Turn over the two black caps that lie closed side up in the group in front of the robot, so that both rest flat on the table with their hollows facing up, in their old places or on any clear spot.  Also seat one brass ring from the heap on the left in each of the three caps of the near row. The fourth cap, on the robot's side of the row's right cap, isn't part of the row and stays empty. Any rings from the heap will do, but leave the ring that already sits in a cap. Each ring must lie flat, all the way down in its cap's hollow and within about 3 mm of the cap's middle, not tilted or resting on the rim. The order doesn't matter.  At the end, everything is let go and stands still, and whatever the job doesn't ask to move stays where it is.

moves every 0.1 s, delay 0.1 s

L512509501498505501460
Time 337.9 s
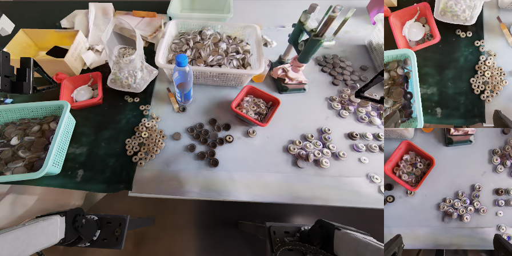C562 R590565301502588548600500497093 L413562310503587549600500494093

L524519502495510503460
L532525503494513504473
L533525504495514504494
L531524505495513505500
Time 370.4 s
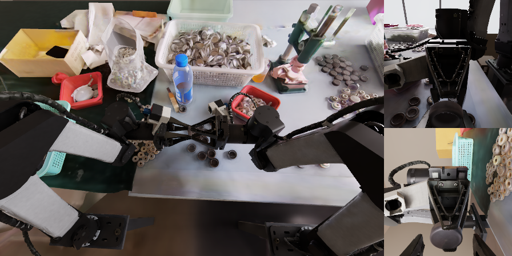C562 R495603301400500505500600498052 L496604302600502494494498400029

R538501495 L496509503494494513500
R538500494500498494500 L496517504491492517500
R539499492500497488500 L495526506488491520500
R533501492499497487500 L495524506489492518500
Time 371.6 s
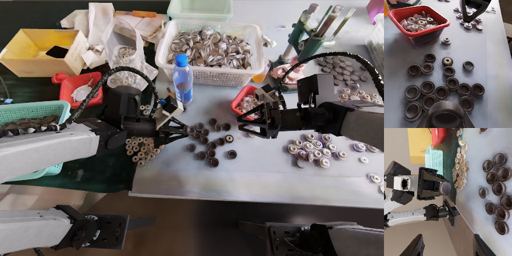C562 R531599305407534511535594505052 L492611307588547511521483404029

R536517475488496481500 L494514501492493517500
R536517476487496481500 L493513502492493518500
R539514479488496481500 L491515502491492519500
R534511484489497484500 L493512502492493517500
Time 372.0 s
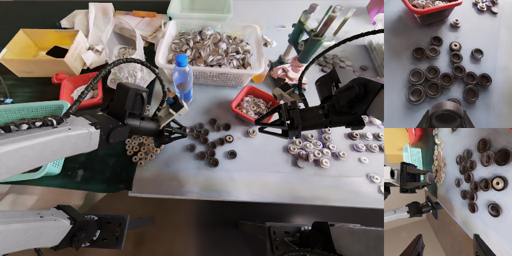C562 R543601303415552509553585503052 L490614308577562514531481407029

R537509485490498483500 L493515501490492518500
R538509484489498482500 L491520501488491520500
R534508485490498484500 L492520500488492517500
R522508487490499490500 L491521500488491519500
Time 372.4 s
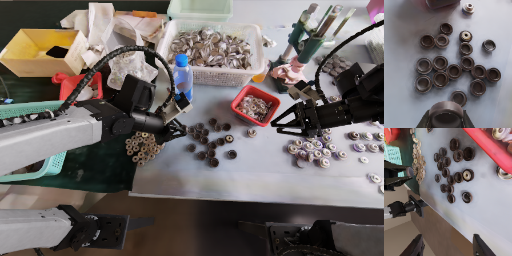C562 R556601303426567510567574502052 L489615310566574515540483410029

R509510486489498495500 L489522500487489522500
R502509487490499498500 L489522501486488525500
R501507490491499500500 L488523501485487526500
R500506491492500501500 L484524499485487527500
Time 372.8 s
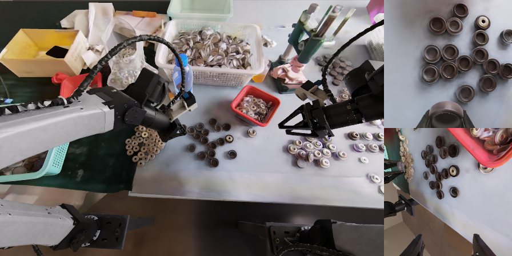C562 R558602301430571507571570502052 L489618312549586514551485416029

R499505492492500501500 L482525498484486528500
R499504493493500501500 L482524497485486528500
R499503495495500501500 L481524496485486528500
R500501497 L480523494485486529500
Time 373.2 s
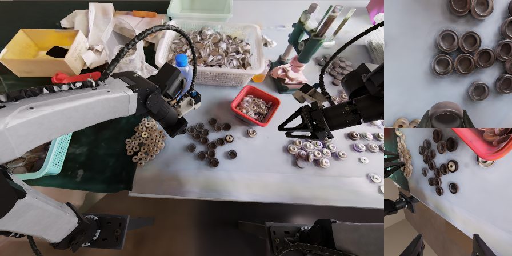C562 R558603299429570503570571498052 L487623314526596509564490424029

L480522494484486529500
L482524492488490522500
L484525489491493516500
L485523487493496510500
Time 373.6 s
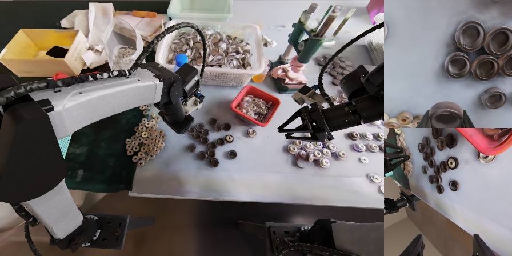C562 R558603298429570502570571497052 L485627316507600503572496431029

L489522489494497508500
L491522489494498506500
L492522490495498506500
L493522491495499505500
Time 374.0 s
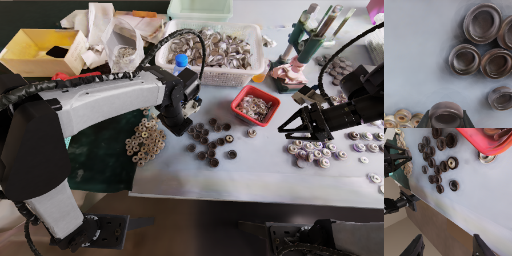C562 R558603298429570502570571497052 L483630314505600501573497432029

L495523493496499505500
L495523493496499504500
L495521493496499504500
L495517492496499504500
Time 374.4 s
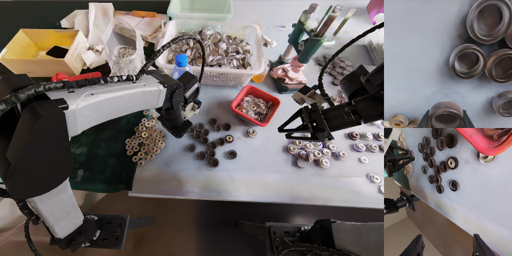C562 R558603298429570502570571497052 L483633314504600501573497432029

L496515493496499504500
L495514493495499505500
L494514492495499505500
L495514492495499505500
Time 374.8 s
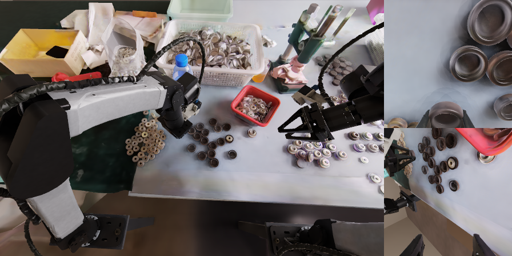C562 R558603298429570502570571497052 L483634314504600500573498432029

L496510494496499504500
L497505495498499502500
L498501497
L498500498
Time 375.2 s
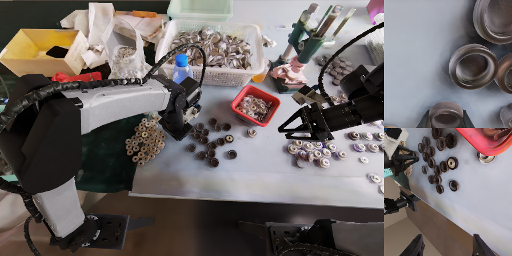C562 R558603299429570502570571497052 L483636313501600498574498433029

L498500498
L499500498
L499500498
hold
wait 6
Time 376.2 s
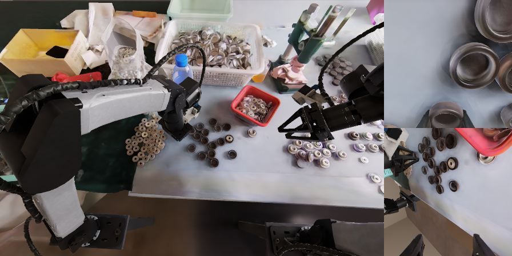C562 R558603299429570502570571497052 L482636313501600498574498433029

L499499499499501500514
L499498499499501500512
L499498499499500501508
L499498501
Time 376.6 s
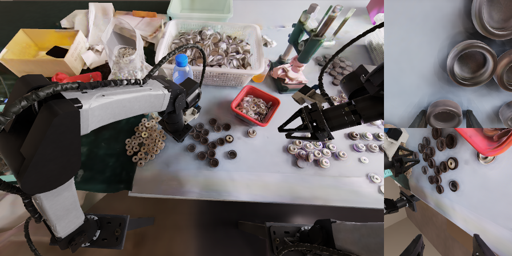C562 R558603299429570502570571497052 L482636313501600498574498433040

L499487501
L500476502
L493472499502492499491
L487471498504484498491
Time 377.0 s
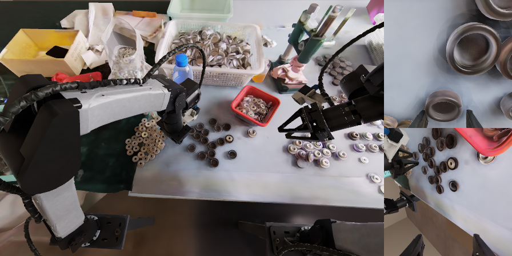C562 R558603299429570502570571497052 L481634310498600494575497434037

L488476499504485497495
L486482497503483498500
L485489499503482498500
L483492498503481499500
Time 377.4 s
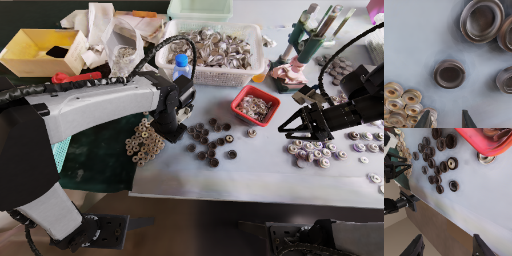C562 R558603299429570502570571497052 L476630306499600494584498445032

L491491504504486498500
L495491508505487497500
L496493508505489497500
L494494506505489497500
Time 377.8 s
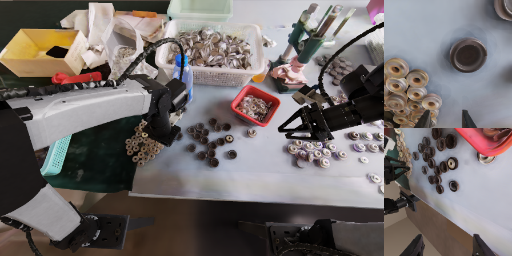C562 R558603299429570502570571497052 L472630304498600494590499456032

L495493507505489497500
L496493509506490496500
L496493509506490496500
L497494509506491497500
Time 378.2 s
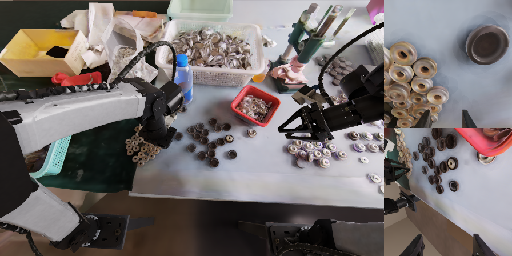C562 R558603299429570502570571497052 L469631302498600494593499464032

L500493511505493497500
L502492512505496497500
L503492513505497497500
L503493512505498497500
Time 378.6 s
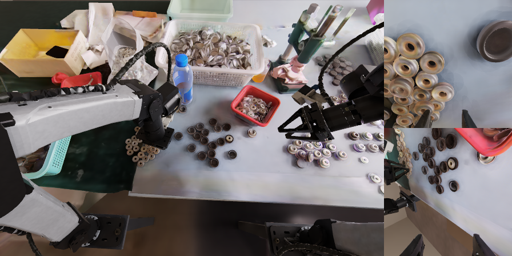C562 R558603299429570502570571497052 L468631301498600494595500468032

L503493512505498497500
L503492512505498497500
L503493511505499497500
L503494509504499498500
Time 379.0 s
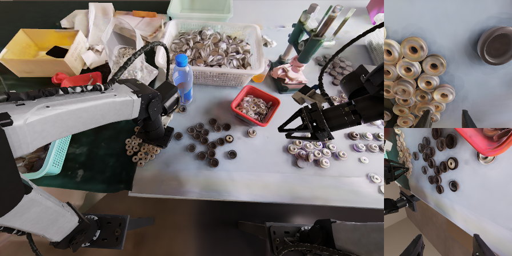C562 R558603299429570502570571497052 L468630303500600496595499469032

L503496506503500498500
L502497504
L501498503
L501498502
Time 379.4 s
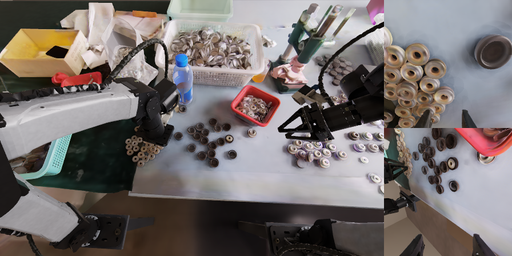C562 R558603299429570502570571497052 L469629304501600498595498470032

L501499502
L500499501
hold
hold
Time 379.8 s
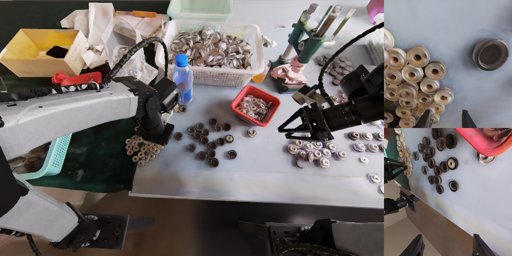C562 R558603299429570502570571497052 L469629305502600499595498470032

hold
L498505501
L498508502
L498509502
L498512500
L498515497
L497518496497501502500
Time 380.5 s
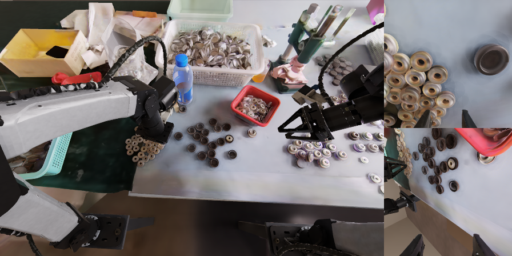C562 R558603299429570502570571497052 L469629306503600501595497470032

L496520494496501503500
L496521494496501503500
L495520493496500503500
L495518493496500503500
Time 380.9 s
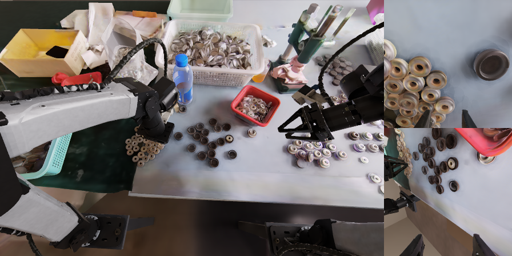C562 R558603299429570502570571497052 L469630307503600501595497470032

L496516493496500503500
L496515493496500503500
L495515493496500503500
L495515492495500503500
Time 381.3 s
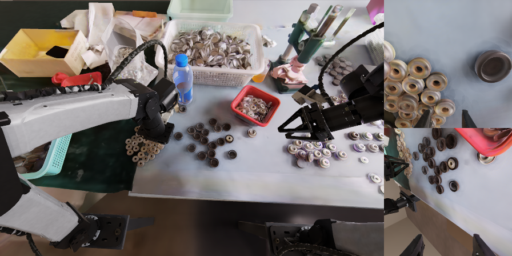C562 R558603299429570502570571497052 L469631307503600502595497470032

L496513493496500502500
L498507496
L500502498
hold
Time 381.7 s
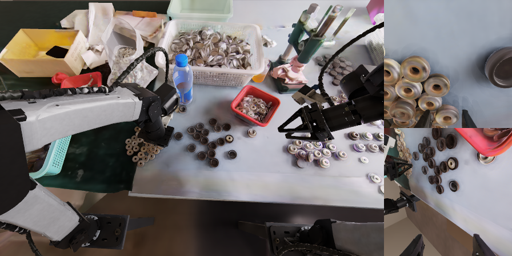C562 R558603299429570502570571497052 L468634305501600499595498470032

hold
L500500499500500500483
L500500499500500500483
L500500499499500500490
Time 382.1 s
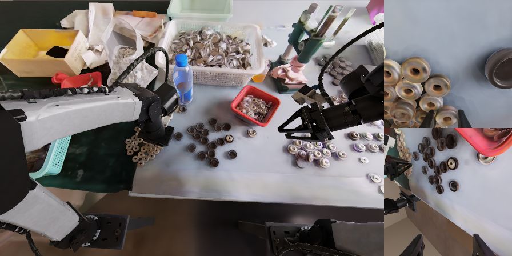C562 R558603299429570502570571497052 L468634306501600499595499470021

L501500499499500500494
L501500499499500500494
L500500499499500500494
L500500499500500500504
hold
L500489500
L500478500
L514474498
L530472498
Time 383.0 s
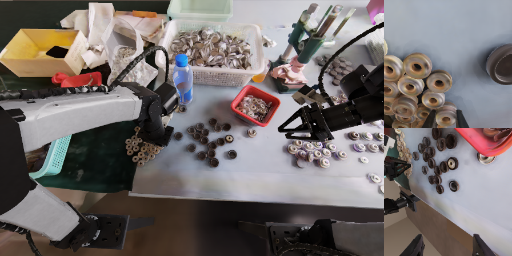C562 R558603299429570502570571497052 L468632305500600498596499470021

L534476497
L539485493
L535493493
L533496494
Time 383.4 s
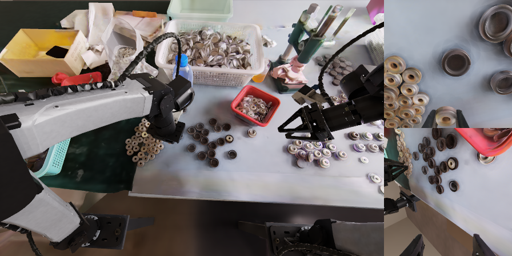C562 R558603299429570502570571497052 L480627305501600500595498468021

L522496495
L518496497
L517498497
L520499498
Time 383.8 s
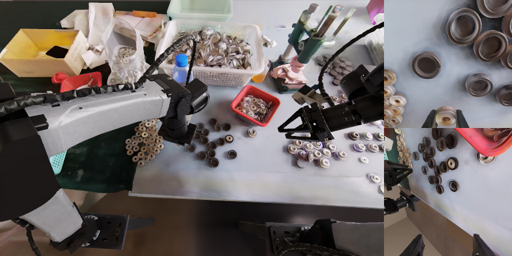C562 R558603299429570502570571497052 L487627303501600499595499470021

L519500497
L516498498
L514497499
L513497499
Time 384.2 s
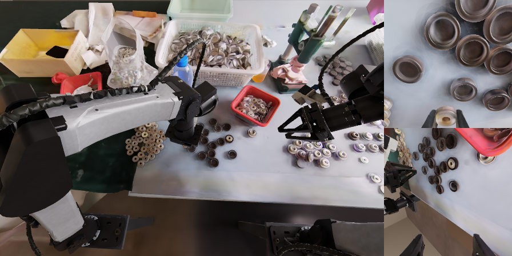C562 R558603299429570502570571497052 L491628303501600499595499470021

L513498498
L513498498
L511498499
L508497499
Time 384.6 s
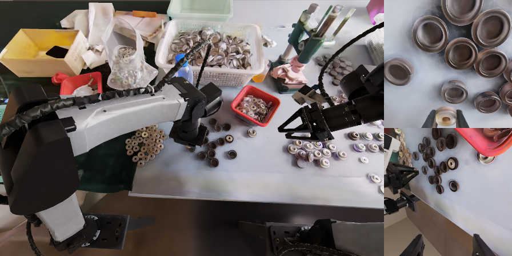C562 R558603299429570502570571497052 L494629302501600499595499470021

L505496499
L505496500
L505496500
L505496500
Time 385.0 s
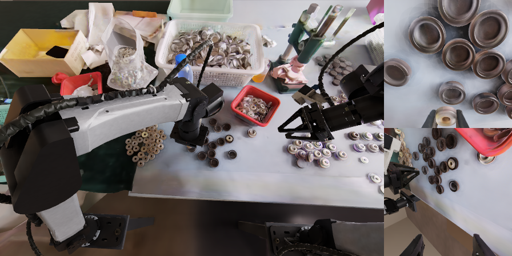C562 R558603299429570502570571497052 L494628302501600499596499471021

L504497500
L502498499
hold
hold
